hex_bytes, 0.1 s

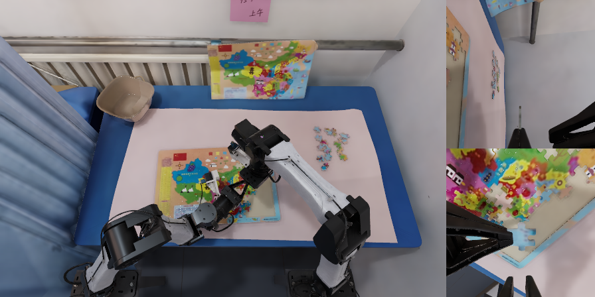R 92 756 272, 1 100 -3, 73 1 68, 13. L 62 798 277, 71 -1 70, 6 -100 -7, 1. Camera 904, -2 89 45, 100 2 0

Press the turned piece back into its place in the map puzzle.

8057FE824800800800E098008008007F57FF80CFFF
